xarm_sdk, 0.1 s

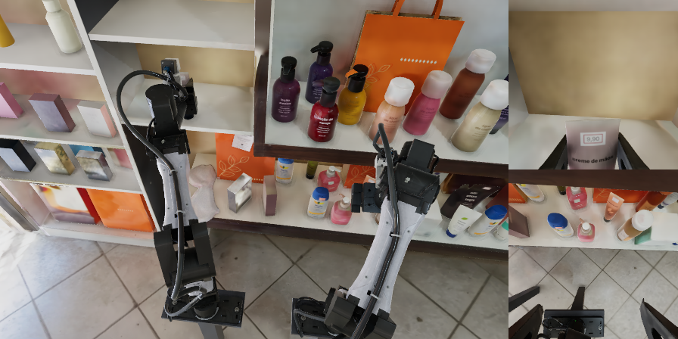R 191 -225 312, 49 -2 -87, 1 -100 3, 92. L 425 286 448, 100 4 3, 4 -100 1, 41. Camera -287 19 955, 65 7 -76, 11 -99 1
right.set_servo_cartesian([190.8, -225.1, 311.8, 177.9, -29.5, 1.5])
right.set_gripper_position(850)
left.set_servo_cartesian([425.2, 285.6, 447.7, 19.9, -88.5, 162.6])
left.set_gripper_position(378)

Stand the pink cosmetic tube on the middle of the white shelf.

right.set_servo_cartesian([190.9, -225.1, 312.0, 177.9, -29.5, 1.5])
left.set_servo_cartesian([421.1, 284.1, 447.7, 16.5, -88.3, 166.5])
left.set_gripper_position(346)
